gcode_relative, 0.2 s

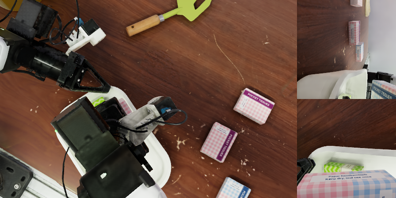R 211 83 116, 40 20 -90, -41 -83 -37, 63. L 262 155 75, 12 -94 -32, -3 -33 94, 4. Camera 157 -6 760, 18 10 -98, 49 -87 0

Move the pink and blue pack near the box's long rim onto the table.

T1 G91 G1 X0.0 Y0.1 Z-2.6 A-0.3 B0.1 C0.0 S49.3
T2 G91 G1 X0.0 Y0.0 Z0.0 A0.0 B0.0 C0.0 S4.0
